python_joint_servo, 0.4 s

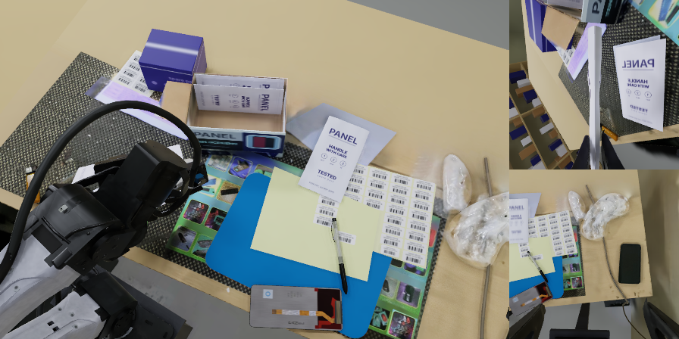R joints -13 77 99 -85 -6 -12, 273 -271 307, 47 1 -88, 2 -100 0, 92. L joints -11 47 43 -59 -37 44, 197 296 167, 47 53 -71, -52 -49 -70, 9. Camera 69 -6 780, 35 20 -92, 50 -87 0
right.servo_j([-0.224, 1.346, 1.731, -1.480, -0.107, -0.207])
right.gripper.move(0.092)
left.servo_j([-0.192, 0.823, 0.749, -1.038, -0.643, 0.764])
left.gripper.move(0.009)

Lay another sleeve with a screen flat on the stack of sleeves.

left.servo_j([-0.318, 0.880, 0.453, -0.801, -0.921, 0.449])
left.gripper.move(0.000)
